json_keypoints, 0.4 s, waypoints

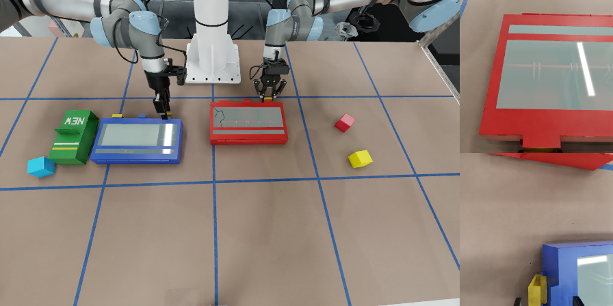R 327 -189 63, 34 -2 -94, 94 -3 34, 56. L 249 235 33, 48 0 -88, -2 -100 0, 37. Camera 803 7 704, -41 7 -91, 5 100 5
{"right": {"points": [286.0, -187.3, 176.1, 291.3, -187.9, 50.5, 362.3, -190.4, 76.1]}, "left": {"points": [191.1, 235.1, 138.8, 248.1, 206.2, 33.3, 249.1, 262.9, 33.5]}}

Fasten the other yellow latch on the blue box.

{"right": {"points": [304.4, -188.3, 170.9, 310.1, -189.0, 45.4, 380.3, -191.6, 70.8]}, "left": {"points": [220.7, 234.1, 154.9, 252.8, 223.5, 39.3, 253.2, 243.7, 39.3]}}
